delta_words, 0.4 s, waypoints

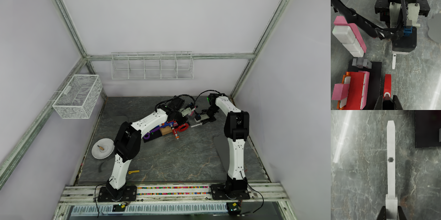R 287 823 560, -29 95 -12, -36 1 93, 12. L 136 711 512, 58 75 33, 46 3 -89, 12. Camera 871, 1 77 64, 100 -1 0

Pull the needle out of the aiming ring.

R right 25 down 7 near 36 tipaway 2 cw 13 tipright 4 close 12 L up 4 tipaway 0 close 12
